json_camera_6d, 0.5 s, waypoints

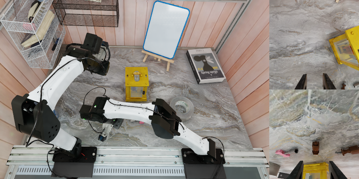R -87 153 829, 21 24 95, -86 -41 30, 38. L -154 -100 794, 15 6 99, 94 29 -16, 25. Camera 839, 2 -54 -84
{"right": {"position": [-0.087, 0.153, 0.829], "rotation": [-0.455, 0.882, -0.122, -0.864, -0.405, 0.298], "gripper": 0.038}, "left": {"position": [-0.154, -0.100, 0.794], "rotation": [0.291, -0.957, 0.010, 0.945, 0.285, -0.162], "gripper": 0.025}}

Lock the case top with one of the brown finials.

{"right": {"position": [-0.081, 0.165, 0.861], "rotation": [-0.476, 0.873, -0.105, -0.858, -0.434, 0.275], "gripper": 0.039}, "left": {"position": [-0.154, -0.100, 0.794], "rotation": [0.291, -0.957, 0.010, 0.945, 0.285, -0.162], "gripper": 0.025}}
